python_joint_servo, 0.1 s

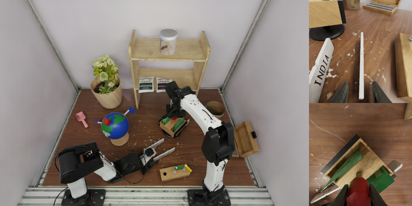R joints 24 108 102 -68 6 21, 383 -153 153, 24 0 -97, 3 -100 0, 30. L joints -63 104 20 58 -2 -1, 181 -40 29, 43 -79 -43, -88 -48 1, 39. Camera -125 -42 883, 64 0 -77, 0 -100 0
right.servo_j([0.418, 1.892, 1.777, -1.191, 0.096, 0.372])
right.gripper.move(0.030)
left.servo_j([-1.101, 1.810, 0.353, 1.018, -0.029, -0.019])
left.gripper.move(0.039)

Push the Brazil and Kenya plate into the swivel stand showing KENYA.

right.servo_j([0.419, 1.905, 1.779, -1.198, 0.095, 0.371])
right.gripper.move(0.014)
left.servo_j([-1.096, 1.824, 0.351, 1.045, -0.008, -0.002])
left.gripper.move(0.040)
